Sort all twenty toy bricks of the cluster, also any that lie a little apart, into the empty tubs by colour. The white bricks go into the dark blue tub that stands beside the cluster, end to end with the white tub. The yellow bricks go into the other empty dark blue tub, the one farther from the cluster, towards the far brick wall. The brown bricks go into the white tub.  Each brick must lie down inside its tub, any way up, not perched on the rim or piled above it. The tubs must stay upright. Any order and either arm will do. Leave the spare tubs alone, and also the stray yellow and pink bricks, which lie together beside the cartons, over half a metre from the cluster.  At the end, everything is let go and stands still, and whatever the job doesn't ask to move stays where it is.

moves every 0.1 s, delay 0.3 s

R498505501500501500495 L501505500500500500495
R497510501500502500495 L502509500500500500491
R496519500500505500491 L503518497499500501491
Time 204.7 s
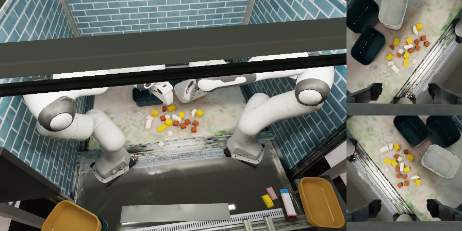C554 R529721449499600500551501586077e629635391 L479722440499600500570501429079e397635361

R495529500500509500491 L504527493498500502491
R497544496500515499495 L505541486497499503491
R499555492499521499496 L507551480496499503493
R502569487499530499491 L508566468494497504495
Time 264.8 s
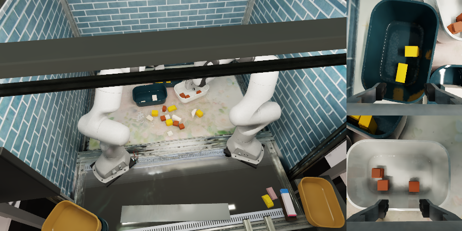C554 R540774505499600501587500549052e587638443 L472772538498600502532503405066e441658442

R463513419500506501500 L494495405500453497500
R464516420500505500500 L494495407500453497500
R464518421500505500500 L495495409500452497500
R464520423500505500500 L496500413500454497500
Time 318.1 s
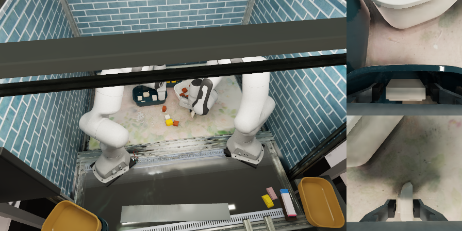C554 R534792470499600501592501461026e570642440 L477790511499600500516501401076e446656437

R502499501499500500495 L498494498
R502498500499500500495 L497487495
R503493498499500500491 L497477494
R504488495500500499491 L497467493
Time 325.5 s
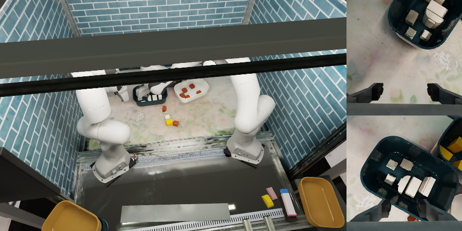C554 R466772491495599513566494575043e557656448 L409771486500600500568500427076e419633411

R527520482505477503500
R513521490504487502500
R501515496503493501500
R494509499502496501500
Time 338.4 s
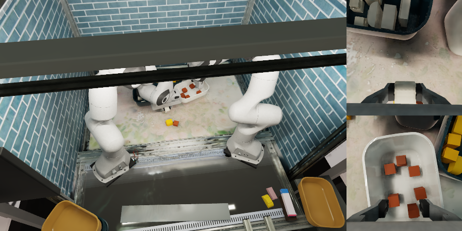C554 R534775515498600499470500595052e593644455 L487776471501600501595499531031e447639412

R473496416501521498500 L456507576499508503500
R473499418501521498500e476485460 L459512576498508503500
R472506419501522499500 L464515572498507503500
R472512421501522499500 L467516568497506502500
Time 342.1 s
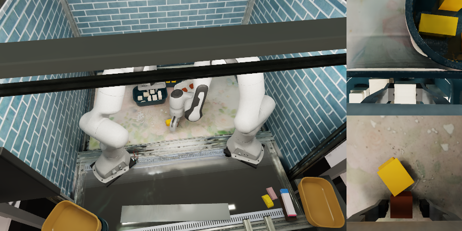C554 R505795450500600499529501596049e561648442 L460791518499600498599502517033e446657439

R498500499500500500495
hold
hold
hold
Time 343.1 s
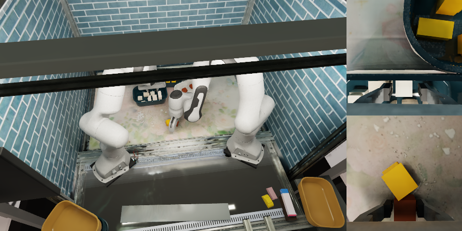C554 R504795449499600500529501596036e560648441 L461791519500600500599500517044e446657440

R507478498500500500495
R508468497500500500491
R511453499500500499495 L499493497
R515440502501500498495 L499487495
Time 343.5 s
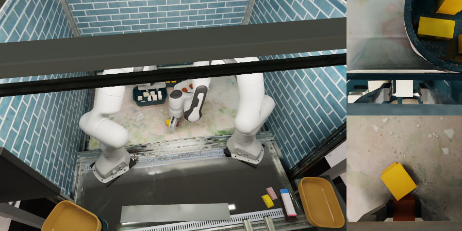C554 R504794449499600499529501596030e562647441 L461791518499600500599501517044e446657440

R523439517502505498495 L499477495
R530444531503509497506 L499467494
R539461549503515497500 L501452491500503500500
R544478560502519497500 L503441488499505501500
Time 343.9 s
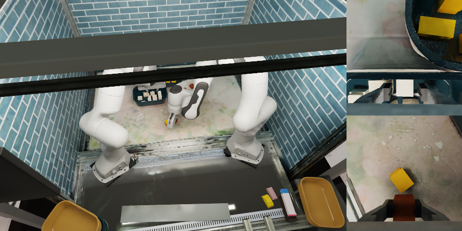C554 R502783450497600496532504595030e570642439 L461791518500600500599500517044e445656439

R547490564501522498500 L511448472499516502509
R548497564499524498500 L519459458499525503509
R545498564499524498500 L526475439499534503507
R541497564499525499500 L530487426499540503500
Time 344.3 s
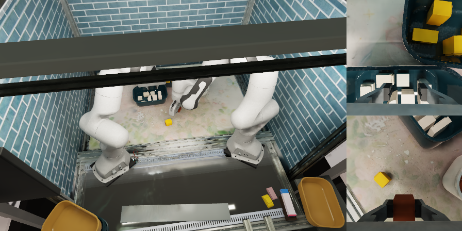C554 R511773468498600500550501587030e579636434 L462779518502600501599498512046e443650433

R536498564498525499500 L531494420500543503500
R534499564497526499500 L530495419501544502500
R529504559497524499500 L529495420501544502500
R525508556497523500500 L529494422501544502500
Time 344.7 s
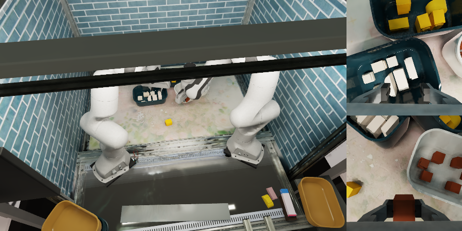C554 R525773490499600502570499571030e583637438 L472775501501600499597499475051e442643424

R515511539497517500500 L529498424502545502500
R508512524497511500500 L530503426502545501500
R501508509497506500500 L528513429502543501500
R497504500497503500500e494502502 L527521433502541501500
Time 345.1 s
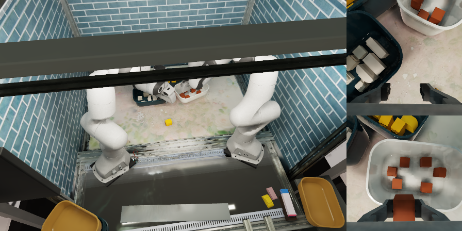C554 R535773509499600503585499553030e585639445 L483776478501600499576499435051e442639416

R497499497e495499497 L518525448502531501500
R497497496 L511527463501522502500
R496496496 L503524481501513502500
R496496496 L499519493501508502500
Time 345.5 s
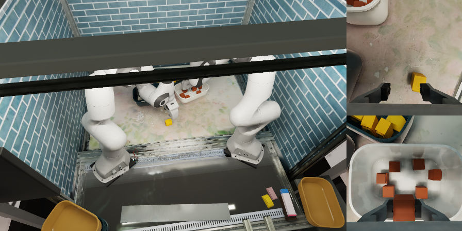C554 R536776512499600501587501549030e585642449 L493781457501600500544499410051e445638412

R498496496 L498512500501504501500
R500496497 L498507502501503501500
R501496499 L499503503
R502496499 L499502503
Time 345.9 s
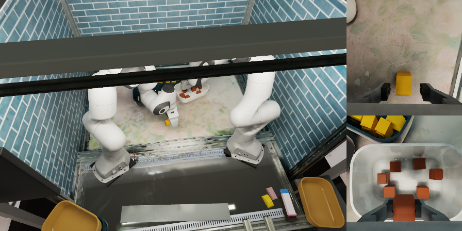C554 R535776511499600500588501548030e584642449 L494786451501600500535499406051e448640413

R502496499 L499502503
R502497499 L499502503
R501498499 L500502502
R501500498 L501502501
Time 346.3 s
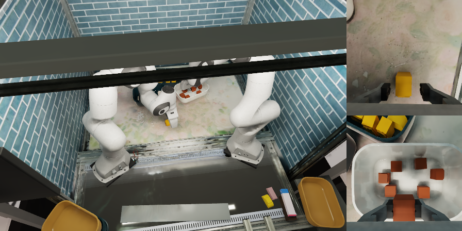C554 R535776511499600499587501549030e584642448 L494787451501600500534499406051e449640414

R501501498 L502501500
R501501498 L503501499
R501501498 L503501499
R501501498 L503501500
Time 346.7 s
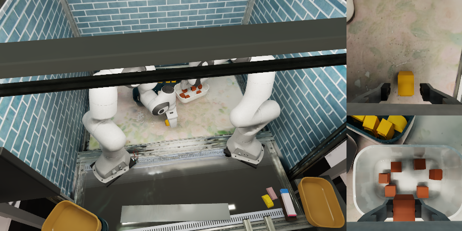C554 R535775511499600500587501549030e584641448 L493787452500600500532500405051e449640414

L502500501
L501500502
L501500502
hold
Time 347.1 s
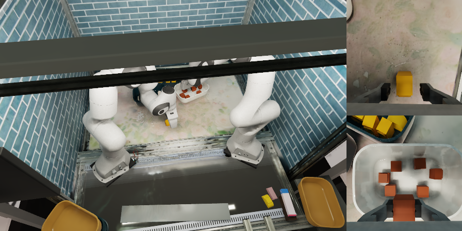C554 R535776511499600499587501549030e584641448 L493787451500600500533500405051e449641414

hold
hold
hold
R498509504 L500504502500500501505
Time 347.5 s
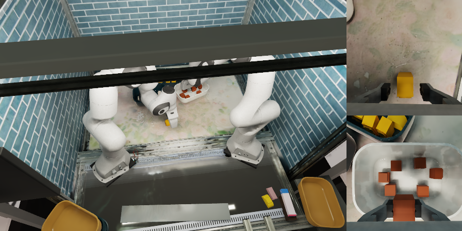C554 R535775511499600499587501549030e584641448 L494787452500600501533501406051e450641414

R495518507 L501509504500500501505
R495528507 L501513504500500500505
R495537507 L501516502
R495540506 L501517501
R495540506 L500516500
R495533507 L501512500
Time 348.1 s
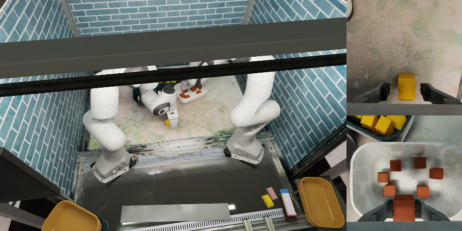C554 R535778511499600499587501549030e583643449 L494789452500600501533501406053e451642416

R494526508 L501508500
R494519509 L501504500
R494513509
R494511509502501499514 L501499500501500500495
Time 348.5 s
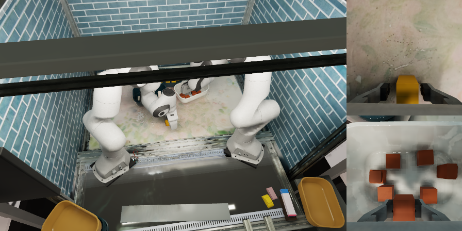C554 R536786510499600498587502549030e581646454 L493794452500600500533500406053e454645418

R494510508502501499513 L501498500501500500495
R494510508502501499509 L501498500500500500495
R494510507 L501498500500500500494
R495510507 L500499500500500500492
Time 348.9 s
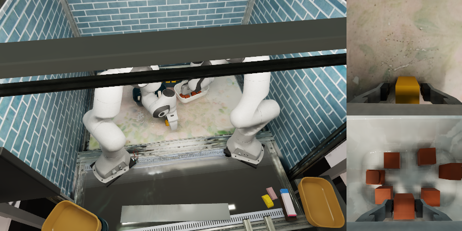C554 R536787510499600499587502549045e580647455 L493794452499600500533501406042e454646419

R496508505 L500499500500500500495
R498506503 L500499500500500500505
R499502502
hold
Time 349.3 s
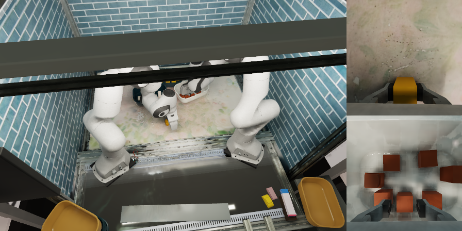C554 R535789512499600500587500549042e580648456 L494794452499600501533501406034e455646418

R500497499
R501496499 L499498499500500500495
R501497498 L499497499500500500495
R501497498 L497492497500500500495
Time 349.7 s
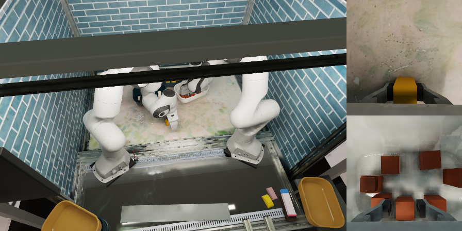C554 R534790512499600500587501548042e579650458 L494794452499600501533501406034e455646418

R501497498 L495487496500500500491
R501497498 L494478498500500500495
R501497499 L493469499500500500495
R502497499 L491458508499501500495
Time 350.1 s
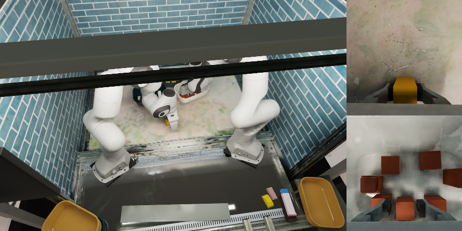C554 R534790512499600500587501548042e579650458 L494794452500600501533501406031e454645418

R502497498 L489449516499502500506
R502497498 L488445537499504500500
R502498498 L488443556499506500500
R502499497 L492458572499507499500
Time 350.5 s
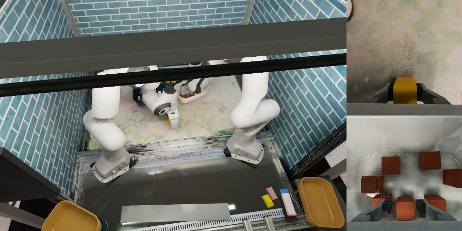C554 R534790513499600500587501548042e579650458 L494787455499600501533501406031e449642415

R502500498 L498474580498507499500
R501500498 L500491581497508499500
L501503580496508500500
R502494498 L502511580496508500500
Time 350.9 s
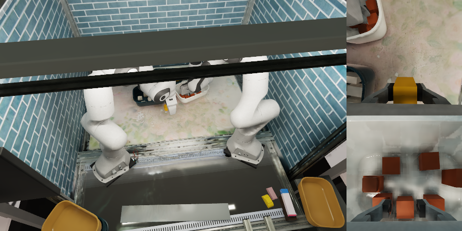C554 R534790512499600500587500549042e579649457 L491771475499600504528504404031e442638413

R503488496 L503514581496508499500
R504479495 L503514582496508499500
R504471494 L503511582496508499500
R503458495499500500536 L502509583496508498500
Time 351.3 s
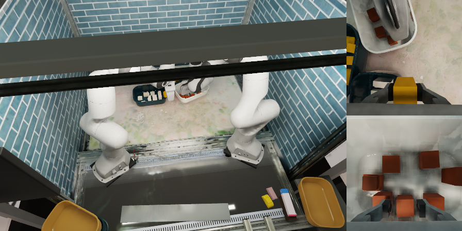C554 R535789512499600501587500549042e580648456 L490769498499600504521505402031e442643422

R501448496498500501536 L503507583496508498500
R499450500498500501521 L503507584496508498500
R498456503 L504507584496508497500
R499473503 L506510581496508497500
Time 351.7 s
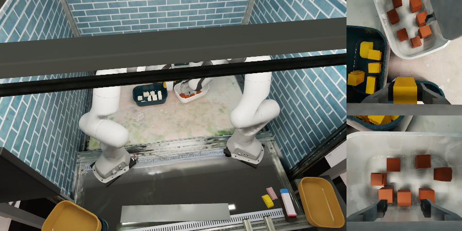C554 R535780511500600502588499548077e582643450 L489771522497600504514504401031e445653435

R499488501497499502500 L507513578496507496500
R499499499496499502500 L509515561496506496500
R499503499496499502500 L510516545497505496500
R499504499496499502500 L509513526497504495500
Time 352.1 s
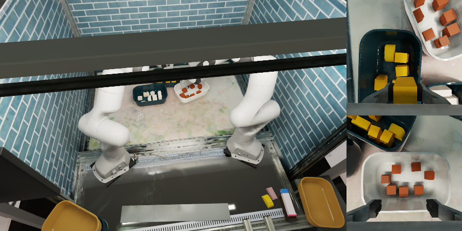C554 R535768512501600503588497548076e585638443 L488771545496600503508504400031e446666446

R498503500497499502500 L507508514497503495500
R499503501497499502500 L505502506496502495500
R498503501 L504498502496502496500
R498503501 L503496501496502496500
